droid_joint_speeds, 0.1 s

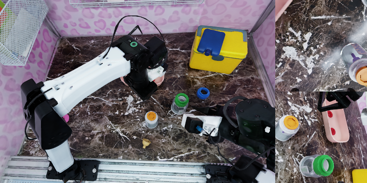R joints 45 33 40 -41 -1 -46, 166 -138 225, 57 58 -58, 79 -21 58, 27. L joints -46 112 104 -77 0 3, 272 26 156, 5 -5 -100, -75 -67 0, 51. Camera -4 -8 699, 46 9 -88, 4 -100 -8

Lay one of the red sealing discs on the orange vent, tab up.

[0.00, 0.00, 0.00, 0.00, 0.00, 0.00, 0.71, 0.09, 0.04, 0.10, -0.01, 0.03, 0.17, 0.44]
